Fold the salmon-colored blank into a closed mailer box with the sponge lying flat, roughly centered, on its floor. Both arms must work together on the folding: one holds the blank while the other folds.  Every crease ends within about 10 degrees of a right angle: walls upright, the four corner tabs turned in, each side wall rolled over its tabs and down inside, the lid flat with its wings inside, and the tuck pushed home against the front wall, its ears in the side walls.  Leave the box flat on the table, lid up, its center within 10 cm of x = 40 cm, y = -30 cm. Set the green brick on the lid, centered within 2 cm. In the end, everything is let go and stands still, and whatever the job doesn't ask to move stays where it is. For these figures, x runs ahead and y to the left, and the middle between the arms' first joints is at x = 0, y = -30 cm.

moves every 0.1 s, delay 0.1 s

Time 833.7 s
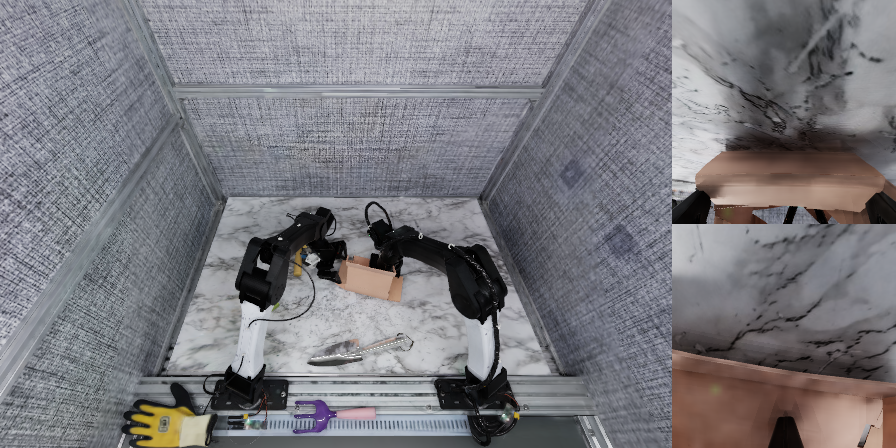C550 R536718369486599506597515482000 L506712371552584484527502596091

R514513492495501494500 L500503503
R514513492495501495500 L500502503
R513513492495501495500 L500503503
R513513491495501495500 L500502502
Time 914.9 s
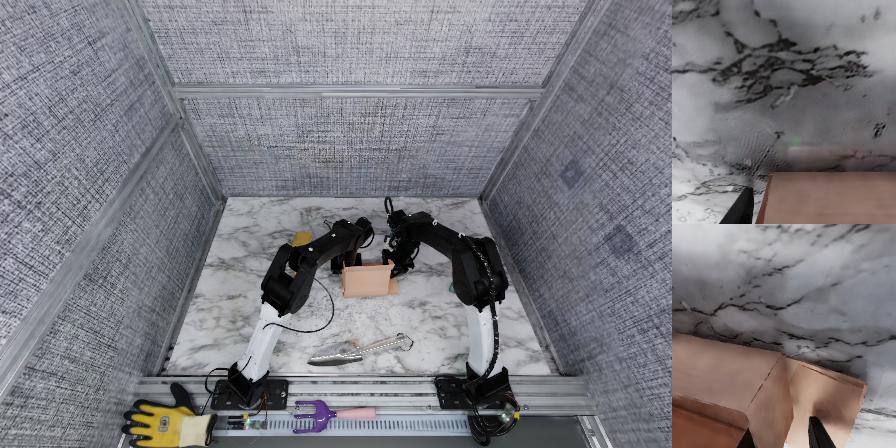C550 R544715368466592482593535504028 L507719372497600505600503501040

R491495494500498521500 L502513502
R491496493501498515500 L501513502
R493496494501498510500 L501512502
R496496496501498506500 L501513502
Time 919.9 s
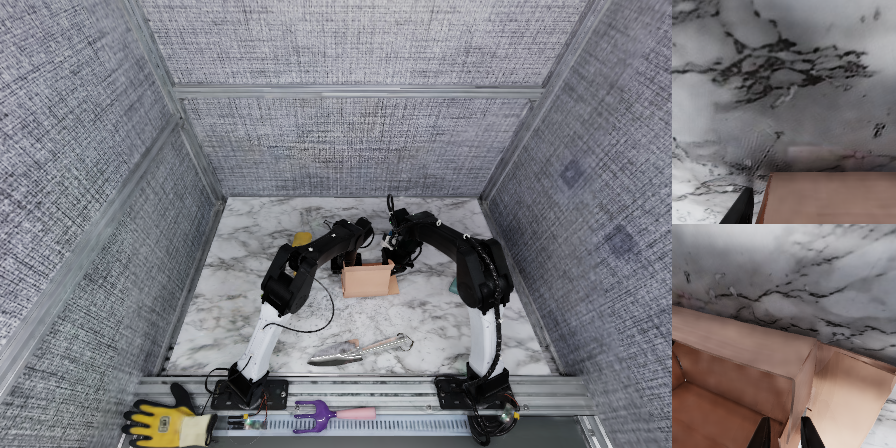C550 R540711367462591484592540507018 L507719372497600505600503501040

R495512504499501496500 L501513502
R495511504499501496500 L501513502
R497511505499500497500 L501513502
R499511505500500497500 L501513502
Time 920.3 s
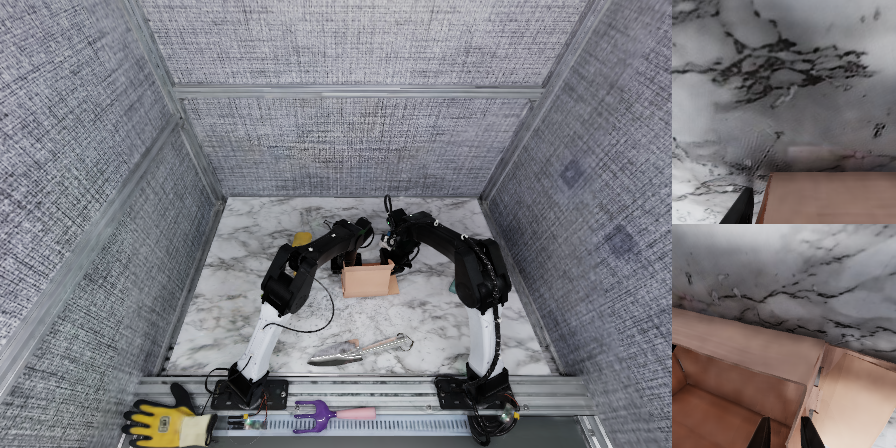C550 R539712367463591484592539507018 L507719372497600505600503501040

R500511505500500497500 L501513502
R500511505500500497500 L502513502
R500511505500500497500 L501513502
R500510505 L501513502
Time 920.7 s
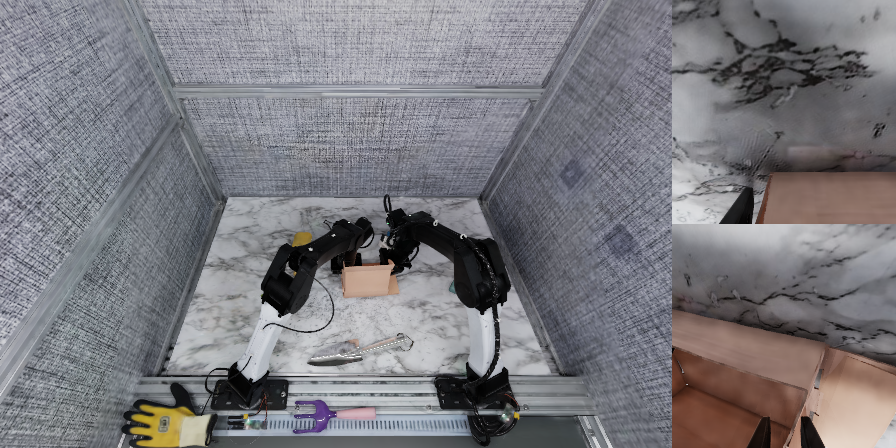C550 R539713367464592483592538506018 L507719372497600505600503501040

R499506504 L501513502
R499501503 L501513502
R499499503 L501513502
L501513502
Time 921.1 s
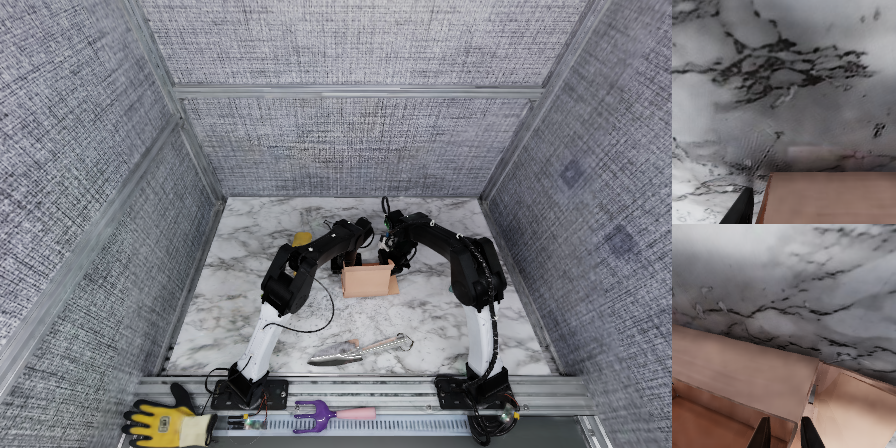C550 R539714368465592483593536507018 L507719372497600505600503501040

L501512502
L501513502
L501513502
L501513502
L501513502
L501512502
L501513502
L501513502
L501513502
L501513502
L502513502
L501513502
L501513502
L501513502
L501513502
L501513502
L501513502
L501513502
L501513502
L501513502
L501513502
L501513502
L501513502
R498500499499500501500 L501513502
R497500499499500502500 L501513502
R497500499 L501513502
R497499500 L501513502
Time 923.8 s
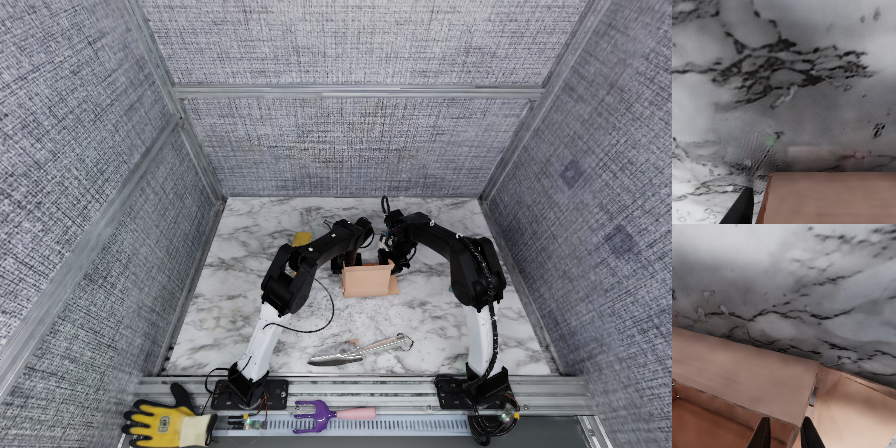C550 R539715368465592483593537507018 L507719372497600505600503501040

R497499500 L501513502
R497499500 L501513502
R498499500 L501513502
R498498500 L501512502
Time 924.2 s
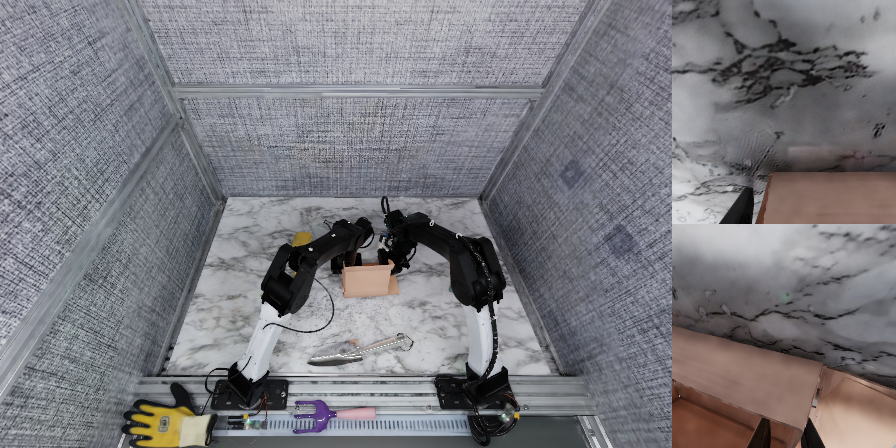C550 R538715368464592483593537506018 L507719372497600506600503501040

L501513502
L501513502
R503498500500500503500 L501513502
R506498499500500506500 L501513502
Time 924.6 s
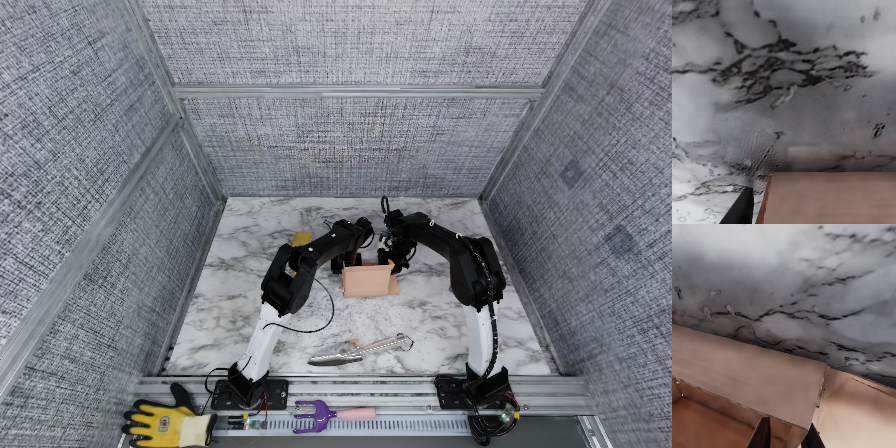C550 R538714368463591483592538506018 L507719372497600506600503501040

R508498495500500509500 L501513502
R510498491499500511500 L501513502
R510495489500500512500 L501512502
R506488491502499513500 L501513502
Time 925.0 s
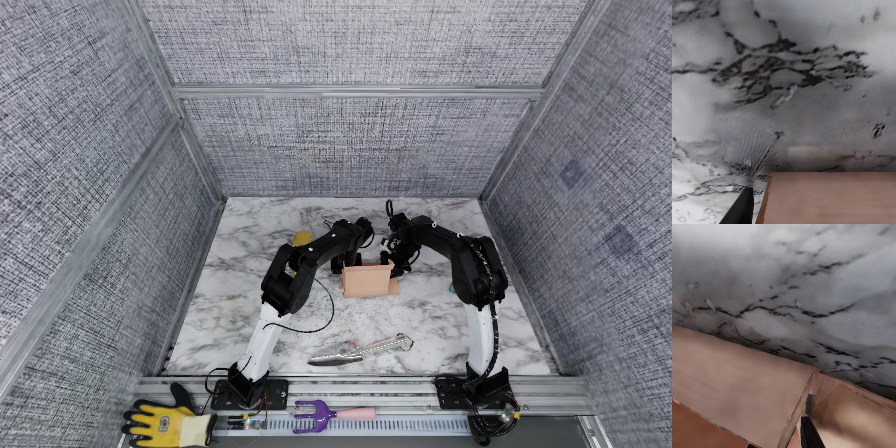C550 R540717366455587480589546503018 L507719372497600506600503501040

R506487492503498509500 L501513502
R507488493503498506500 L501513502
R509489493503498504500 L501513502
R512490493502498502500 L501513502
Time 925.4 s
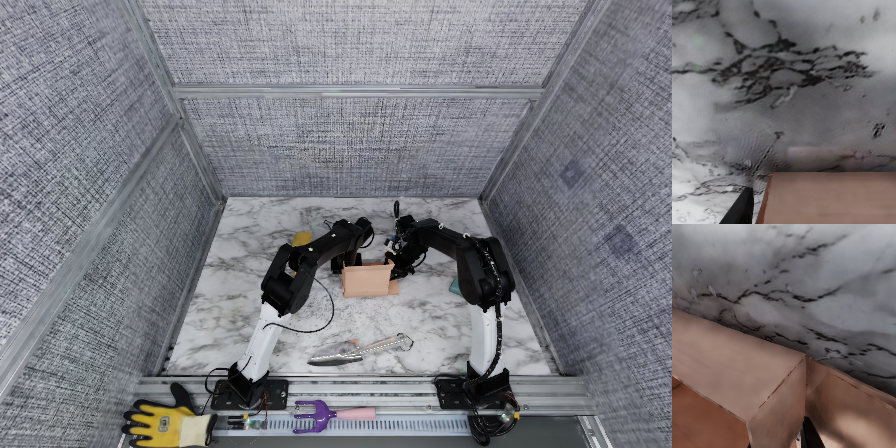C550 R541716366449584481585553505018 L507719372497600506600503501040

R514490494 L501513502
R516490495 L501513501
R514490494 L500513500
R512490494 L499513500
